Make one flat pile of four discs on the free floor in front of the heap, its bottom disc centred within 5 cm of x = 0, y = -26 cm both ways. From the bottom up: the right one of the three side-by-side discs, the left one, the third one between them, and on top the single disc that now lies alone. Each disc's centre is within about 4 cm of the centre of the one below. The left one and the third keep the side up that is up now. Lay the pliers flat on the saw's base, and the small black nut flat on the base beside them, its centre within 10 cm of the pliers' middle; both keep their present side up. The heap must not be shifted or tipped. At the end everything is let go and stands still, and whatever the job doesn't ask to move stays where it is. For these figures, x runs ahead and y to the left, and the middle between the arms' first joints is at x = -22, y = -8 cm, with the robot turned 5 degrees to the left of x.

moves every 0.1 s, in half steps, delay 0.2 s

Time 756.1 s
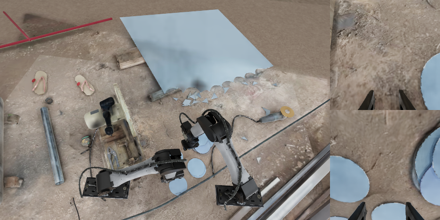C558 R543791357494600499595506530051 L496800339477566571597511521032

R497504497 L548462518513502485500
R496500502 L548462518513502485500
L544462517512502486500
L541464517512502486500
L538468514511502488500
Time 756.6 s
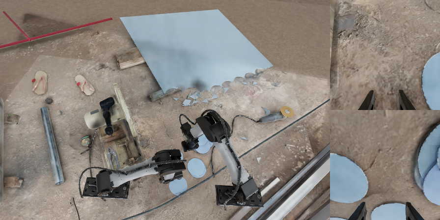C558 R544793355495600497595506530051 L496800339479565573598509520032

L522480508507500492500
L506494502
L494502500
L493504499
L493504499
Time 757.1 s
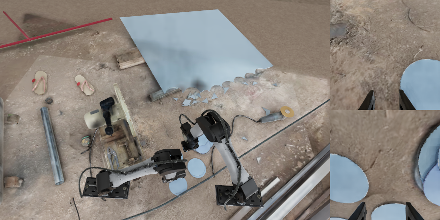C558 R544793355494600497595506530051 L502795341484563576598502519032

L494504498
L494504498
L494504498
L496504499
L496504499
L494504498
L494504498
L496504499
L496502499
L496502499
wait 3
R502520501500496500500 L494518492499496502500
R503540503500492500500 L490532484499492502500
R503550503500492500500 L488542484499494502500
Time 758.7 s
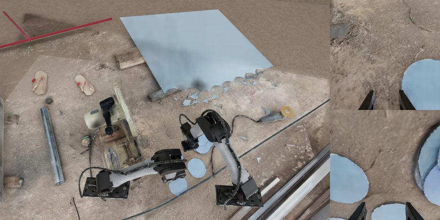C558 R543793355494600497595506530051 L501795341483563576598502520032

R503546503500494500500 L486544485
R499532507 L484536491
R495524512 L491530495
R494516513 L497522497
R496514510 L497520497
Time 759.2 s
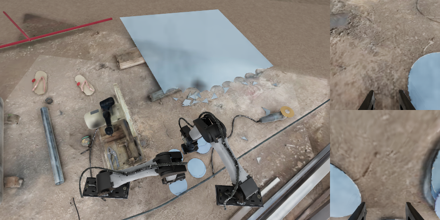C558 R544802354495600495595506532051 L500801339481563575597503522032

R499512507 L492522493496500505500
R499510504 L488524489493500505500
R499504504 L492524488489500504500
R499502504 L499522486487502502500
R499502504 L506518490489502501500
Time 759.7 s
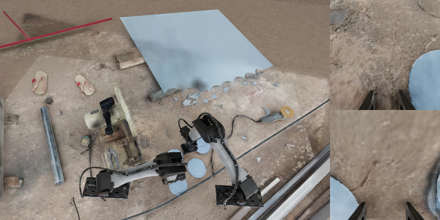C558 R544805355495600496594506532051 L500803339481563575597503523032

R500502506 L514516493490502499500
R500502506 L522518496490502499500
R499502504 L533518499491502498500
L533518502490502499500
L523518501492502503500
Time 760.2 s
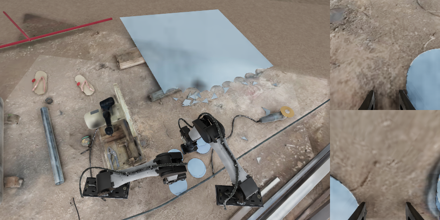C558 R544805355495600496594506533051 L502804339480564574597503523032

L517518502492502506500
L516518500492502506500
L518518500493502505500
L520520501493502505500
L519520503493502505500
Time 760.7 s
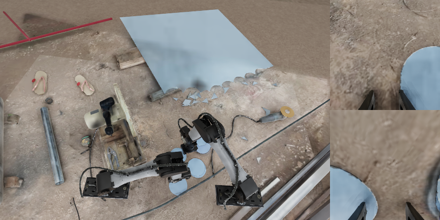C558 R544805355495600496594506533051 L510804341482565574597502523032

L519520503493502505500
L517520502493502505500
L517522505492502506500
L519522503492502503500
L520522504492502503500
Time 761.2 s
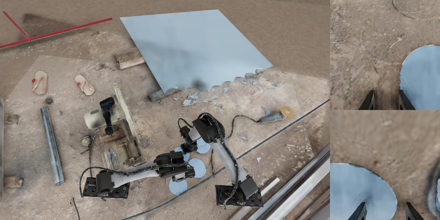C558 R544805355495600496594506533051 L516804343482564574597502523032

L516520503492502501500
L521518503493502496500
L521518503494502492500
L526518504494502489500
R490500496499500507500 L526518504495502488500
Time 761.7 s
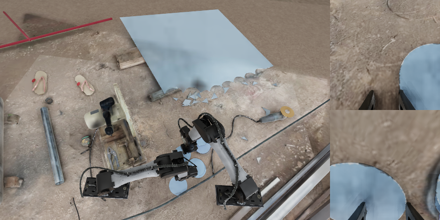C558 R544805355495600496594506533051 L518804343479564574597506522032

R481498494496498510500 L526518504495502488500
R480496493496498510500 L526518504495502488500
R475494492497498513500 L523518501495502488500
R472492489495498514500 L520518501495502488500
R468490488494498516500 L518518500495502488500
R462488486494498519500 L516518500495502488500
R458488484493496520500 L516520500495502488500
R459484486493498520500 L514520499494502489506
R459482486493498520500 L513520498492502491506
R461482484493498520500 L514520499492502491500
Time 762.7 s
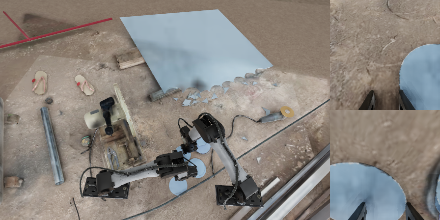C558 R544805355495600496594506534051 L518804344479564574597506522033

R461482484493496520500 L518520497494502489500
R461482484493496520500 L518520497494502489500
R461482484493498520500 L518520497492502488500
R461482484493498520500 L518520497492502488500
R459482486493498520500 L517520499494502489500
R459482486493498520500 L518520497492502491500
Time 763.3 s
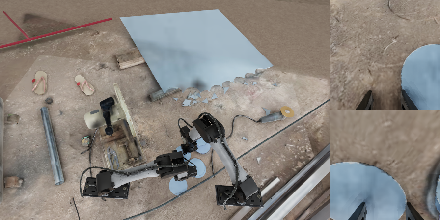C558 R544805355495600496594506534051 L517803344479563575597506522037

R459482486491498519500 L518520497492502491500
R459480486491498519500 L520520499491502489500
R461478484491498519500 L520520499491502489500
R462478486491498519500 L520520499492502491500
R462476486493496518500 L521520500492502491500
R464476487493496518500 L521520500492502491505
R465474488494494516500 L521520500492502491505
R465472491494494513500 L524520500492502488500
R465470491495494512500 L526520501493500486500
R467468492498496509500 L525520498493500486500
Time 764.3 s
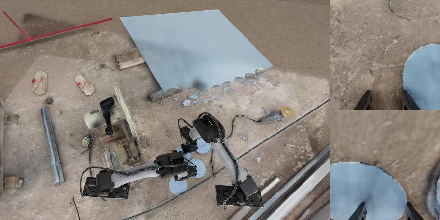C558 R544805355495600496594506535051 L517803344478563575597508522041

R467466495499496507500 L526520501493500486500
R469464496499496504500 L526520501493500483500
R469462496 L524520500493500483500
R469462496 L524520500493500483500
R469462496 L524520500493500483500
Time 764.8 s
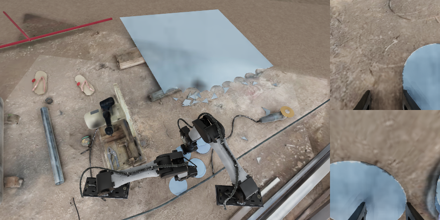C558 R544805355496600497593505535051 L517803344478563574597508522041

R470462498498498506500 L524520500495500485500
R470462498498498506500 L526520501495500485500
R470462498498498506500 L526520501493500483500
R467466501499498507500 L524520500493500483500
R469474505501500508500 L524520500493500483500
R469482502501500511500 L524520500495500485500
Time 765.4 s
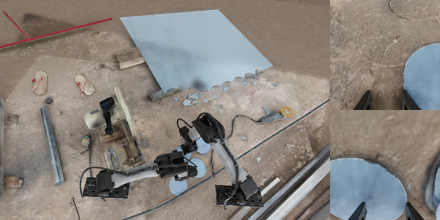C558 R544803354498600496593503536051 L517803344478563574597508522041

R469484502501500511500 L524520500495500485500
R469484502501500511500 L524520500493500483500
R470486503501500511500 L525520498493500483500
R473488500501506511500 L524520500493500483500
R476488497499512510500 L524520500495500485500
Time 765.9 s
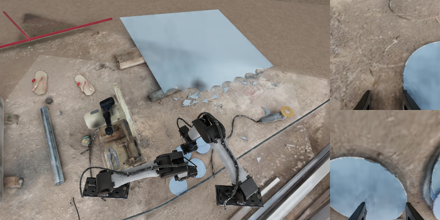C558 R544802354499600496593503536051 L517803344478563574597508522041

R476490495499518510500 L524520500495500485500
R477490493502522510500 L524520500493500483500
R477490493502526510500 L524520500493500483500
R476490495502526510500 L524520500493500483500
R476492497502526510500 L524520500493500483500
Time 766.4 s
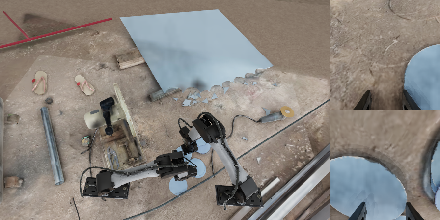C558 R545801352499600495596502528051 L517803344478563574597508522041

R474490499504526511500 L524520500495500485500
R473490500505526512500 L524520500495500485500
R472490505506526511500 L524520500495500485500
R471490509506526511500 L524520500493500483500
R471488512508528512500 L525520498493500483500
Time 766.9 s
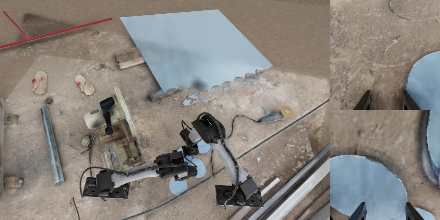C558 R546801348500600494599501513051 L517803344478563574597508522041

R470488513508528512500 L525520498493500483500
R468486515509528514500 L525520498493500483500
R469488518511526512500 L527520500493502483500
R469486521511526512500 L530518499493502483500
R473488527511518512500 L534518501493502483505
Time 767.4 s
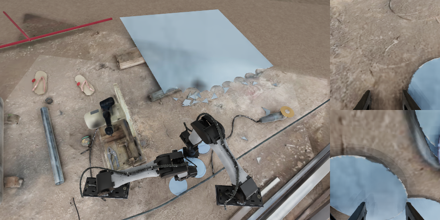C558 R546801344500600494600500498051 L517803344477563574597508522041

R478488531512512511500 L538516499495502482505
R485490535512508511500 L544516501496502480509
R491492535512506511500 L551516502494502479507
R495494536512504513500 L554516502494502476509
R499496541514504515500 L555518501493502475506
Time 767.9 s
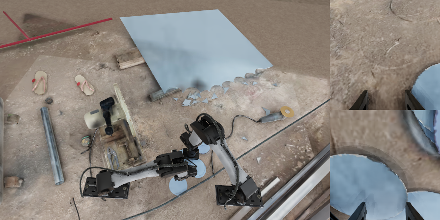C558 R547802342500600493600499490051 L516803344476562575597510522049

R500498543515504513500 L549520495490502478500
R510498538513504506500 L539522495492502482500
R522500527510502498500 L522524490489502488500
R527500521508502494500 L514526491489502491500
R535494520509502489500 L512526492489504491500
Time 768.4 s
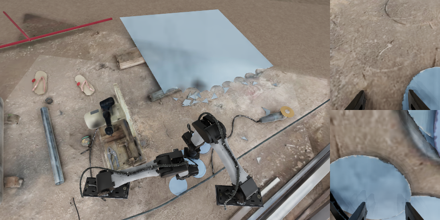C558 R546802343494600495599506488050 L519803346478562575597506523056

R542488518508504485500 L514524493489506491500
R546478514510498485500 L513522498492516491476
R549470505512492486500 L510518501492526493476
R552466501513488488500 L503514503493532496487
R551468499513486488500 L498508506493534502500
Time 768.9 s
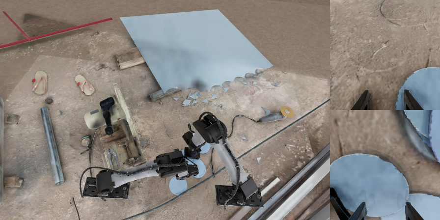C558 R547800343493600497599506490050 L522803346484562577598500520039

R552456501519480490500 L498510511493544505500
R557444499524474491500 L495512517492552509500
R559434496526468491500 L500510521494558510500
R557434502531466492500 L503510524495562509500
R554448502531466492500 L507510522495564509500
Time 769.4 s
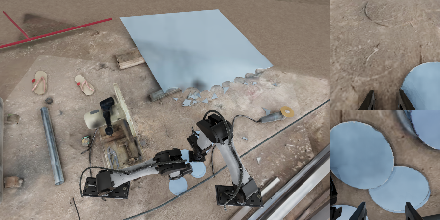C558 R553790335493600499600507504050 L521803348502562579600499498032

R555460501531466492500 L514508520498564506500
R554478499529466494500 L518510516499566507500
R551490502528468492500 L521512510500564506500
R541496514525476493500 L517512502500552506500
R533498520527478494500 L513512498499544504500
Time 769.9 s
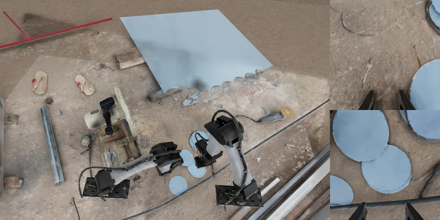C558 R560781327490599507596508527050 L520804354524564573594502466032

R532500518524482494500 L510514495499538504500
R536502510519486493500 L507514495497532503500
R541506501514488491500 L504514495497528503500
R540508500512490489500 L501514493497524503500
R533510502509496489500 L498518496497528503500
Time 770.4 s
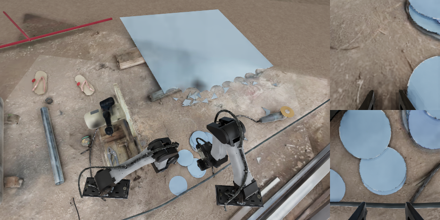C558 R562779327486598516591506542050 L523804357539564566585502447032

R529510504508500491500 L497520497496532505500
R527510505505502491500 L496522499496534505500
R529510504504504490500 L494522495498526506500
R531510501502504489500 L492522488498518506500
R533510499502506489500 L492522482498512506500
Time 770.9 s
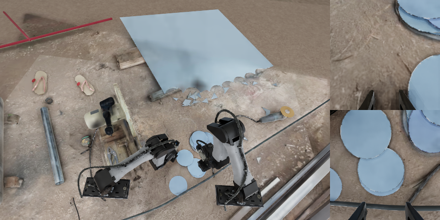C558 R563779328484597519588505547050 L524804360549565559576501436032

R528508498501506490500 L490522481496508507500
R520504499501504493500 L489522482496508507500
R511502502 L489524482495506506500
R506500502 L489522482495506506500
L490522484495504506500
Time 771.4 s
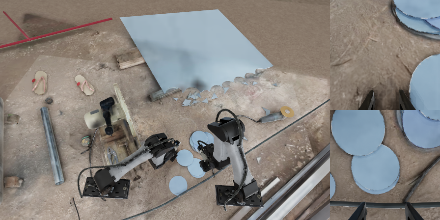C558 R566780327488597520589502545050 L524804360550564558574503433032

L490522484495504506500
L490522484495504506500
L488522484493504508500
L488522484493504508500
L488522484493504508500
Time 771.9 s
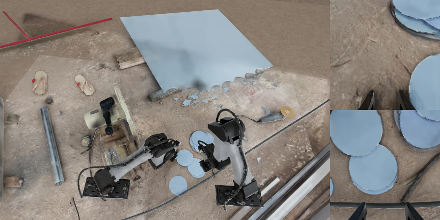C558 R567780328489597520589501545050 L524804360551563558573503432032

L489524482492502509500
L490526481492500509500
L491530474489502509500
L489536470487502512500
L497534460488502511500
L505534454486504509500
L509532450488504511500
L507534450488504511500
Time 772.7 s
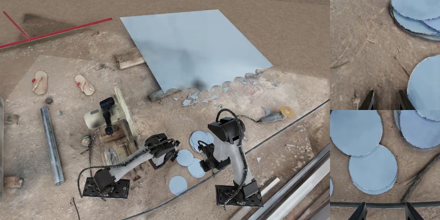C558 R567780328489597520589501545050 L526804360552563558573503432032

L507532450488502511500
L508532448488502511500
L508532448488502511500
L509532450488502511500
L508532448488504511500
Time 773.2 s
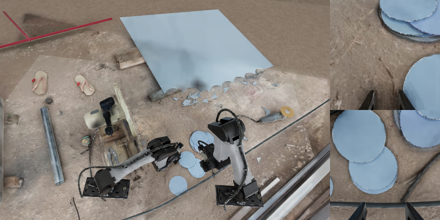C558 R567781327489597520589501545050 L530804356552563558573503432032

L507532450488504511500
L507532450488504511500
L507530450488504511500
L508530448489504512500
L508530448489504512500
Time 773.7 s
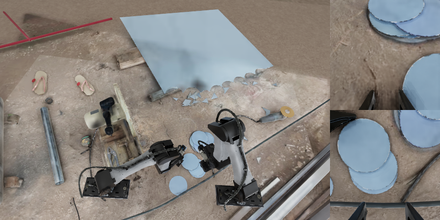C558 R567781327489597520589501545050 L535804352552563558573502431031

L508530451488504511500
L505530454488504511500
L499528462489506509500
L494526468489508509500
L486520483491506508500
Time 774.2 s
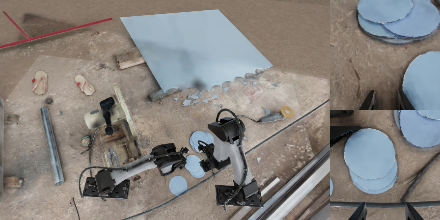C558 R567781327489597520589501545050 L539804348553562558573502431031

L482516490492504506500
L480512496495502506500
L482510500495500506500
L485506502498500506500
L482502508499498504500
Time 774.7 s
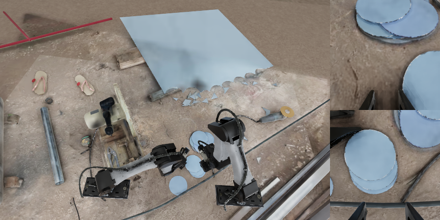C558 R567781327489597520589501545050 L539804348553563557572501431031

L481500510500496506500
L478500513502496504500
L478498516502496504500
L480498514500496506500
L484498512500496506500
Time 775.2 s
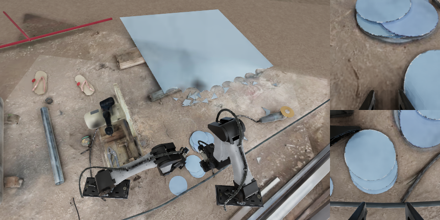C558 R567781327489597520589501545050 L538804348554563556572500430031

L486498509502496504500
L486498509502496504500
L488498508502496504500
L486498509502494504500
L489498509502496504500
L491498508
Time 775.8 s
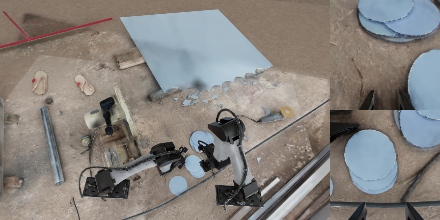C558 R567781327489597520589501545050 L537804349554563556572501430031

L493498508
L496498505
L499498504
hold
hold
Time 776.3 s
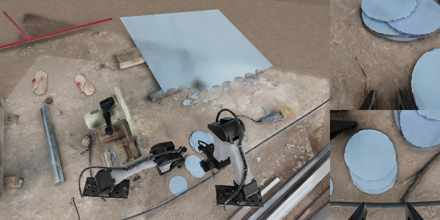C558 R567781327489597520589501545050 L536804349553563557572502431031

hold
hold
hold
L514510505497516503500
L528520511495532506500
